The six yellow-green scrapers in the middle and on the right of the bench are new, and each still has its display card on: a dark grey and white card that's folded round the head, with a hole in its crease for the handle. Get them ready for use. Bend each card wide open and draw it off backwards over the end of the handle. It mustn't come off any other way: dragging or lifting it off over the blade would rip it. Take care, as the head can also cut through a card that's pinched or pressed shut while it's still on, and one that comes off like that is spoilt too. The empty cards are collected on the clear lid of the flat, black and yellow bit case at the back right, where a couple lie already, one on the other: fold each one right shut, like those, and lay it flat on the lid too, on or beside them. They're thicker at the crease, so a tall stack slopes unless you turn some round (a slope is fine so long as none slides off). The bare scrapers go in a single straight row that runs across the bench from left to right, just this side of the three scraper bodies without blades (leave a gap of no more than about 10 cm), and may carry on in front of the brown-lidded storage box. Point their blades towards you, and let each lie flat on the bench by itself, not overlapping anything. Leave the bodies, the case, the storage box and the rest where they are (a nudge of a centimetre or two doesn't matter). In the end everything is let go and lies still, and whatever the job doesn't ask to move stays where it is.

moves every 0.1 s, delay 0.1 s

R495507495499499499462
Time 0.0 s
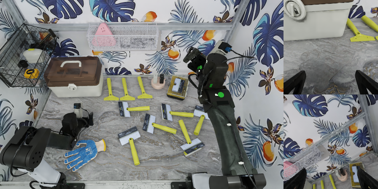C552 R553605388506509599584554490093 L410705376500541591600502499092

R490514489497498498462
R483523481496496496480
R480522474496495494500
R480522470497495493500
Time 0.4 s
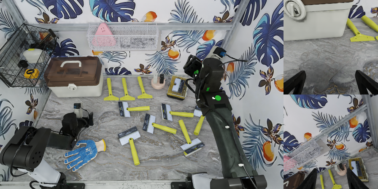C552 R548614384501515599585552491055 L410705376500541591600502499092

R488511478499498494500
R488515480498498493500
R487519480497498493500
R483528475495497492500
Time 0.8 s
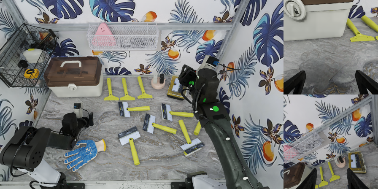C552 R543619378497518598587549494055 L410705376500541591600502499092

R489519480497498493500
R490517479497499493500
R489520479497499493500
R484528474495497492500
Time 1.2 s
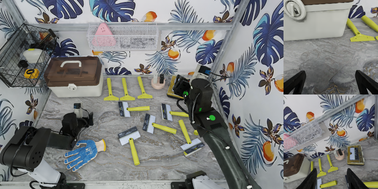C552 R537627371493523597590544496055 L410705376500541591600502499092

R491521480496499493500
R492521481496499493500
R490522480496499493500
R485530475495497492500
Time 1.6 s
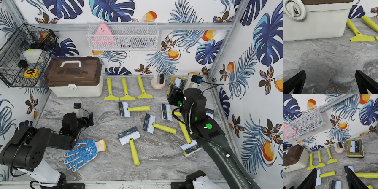C552 R532635365489528595592539499055 L410705376500541591600502499092

R491522480496499493500
R493521481496500493500
R492522480496500493500
R487530476495499492500
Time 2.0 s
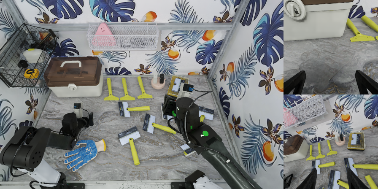C552 R526643358485534593594533503055 L410705376500541591600502499092

R494524481496500494500
R495523482496501494500
R494523481496501494500
R488528476496499494500
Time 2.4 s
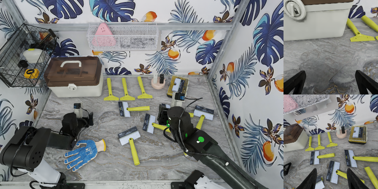C552 R520652351483540590596527506055 L410705376500541591600502499092

R494523482497501495500
R496523483497502495500
R494522482497502495500
R488528477495500494500
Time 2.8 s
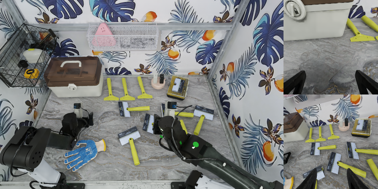C552 R514661343480545587597522511055 L410705376500541591600502499092

R494523484496501494500
R496525484496502494500
R494527483496502494500
R488531478496500493500
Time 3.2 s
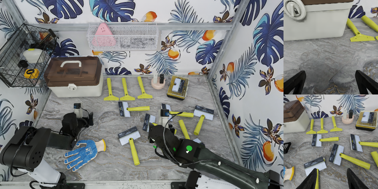C552 R509668338478551584597519514055 L410705376500541591600502499092

R494525484497501494500
R496524485497502494500
R494523483498502494500
R488529479497500493500
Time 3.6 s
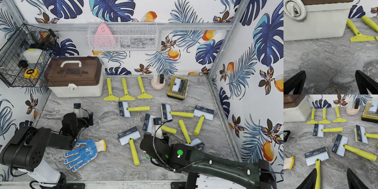C552 R504677331477557579597515517055 L410705376500541591600502499092

R494524485498501494500
R496523486498501494500
R494523485498501495500
R488529479497499493500
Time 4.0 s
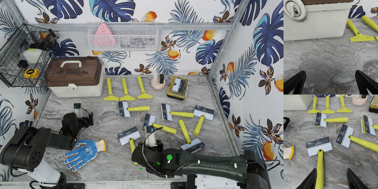C552 R498685324477562575597511521055 L410705376500541591600502499092

R494523485498500494500
R495521486499500494500
R495518488499500495500
R492520486498499494500
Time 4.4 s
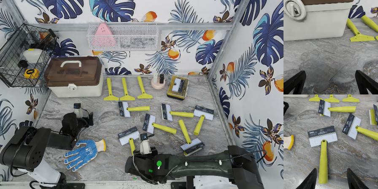C552 R494694318478567571597506524055 L410705376500541591600502499092

R493517488499499495500
R493512490499500498500
R493506493
R494504494499500500500
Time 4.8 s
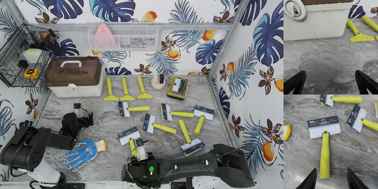C552 R492700314481570569597501526055 L410705376500541591600502499092

R494503495
R493503495499499499500
R493503495
R493503495
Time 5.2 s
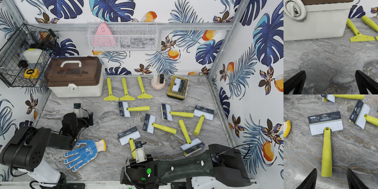C552 R491703312481571568596501526055 L410705376500541591600502499092

R492501494500499500500
R492499496
R494497498
R495496499
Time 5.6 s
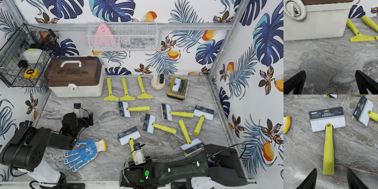C552 R490705310481572567596500527055 L410705376500541591600502499092

R496496500
R496496500
R497496500
R497496500
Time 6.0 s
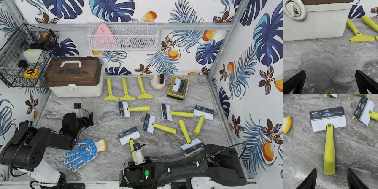C552 R490705310480572567596501527055 L410705376500541591600502499092

R497496500
R497496500
R497495500
R497495500
R497495500
R497496500
R497496500
R499496500
R500497500
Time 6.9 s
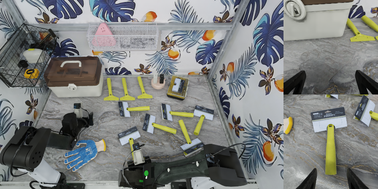C552 R489704310480572567596501527055 L410705376500541591600502499092

R500497500
R500497500
R500497500
R500497500
R500498501
R502499501
R502500502
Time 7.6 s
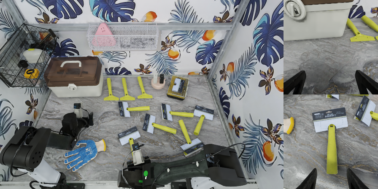C552 R488704310480572567596502528055 L410705376500541591600502499092

R502499502
R502499502
R502499502
R501503503
R500508504
R500515506
R500519507
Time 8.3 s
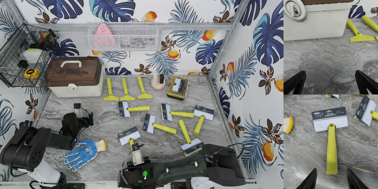C552 R488705310480572567596501528055 L410705376500541591600502499092

R502520507
R502519507
R502516506
R502514505
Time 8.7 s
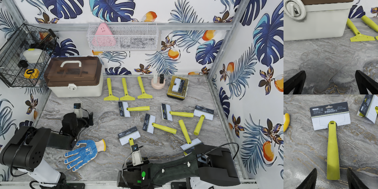C552 R487710311480572567596501527055 L410705376500541591600502499092

R503514505
R503512505
R504513504
R504513504
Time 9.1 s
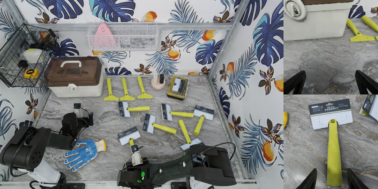C552 R486713312480571567596502527055 L410705376500541591600502499092

R505511503
R505509503
R505506502
R506506502
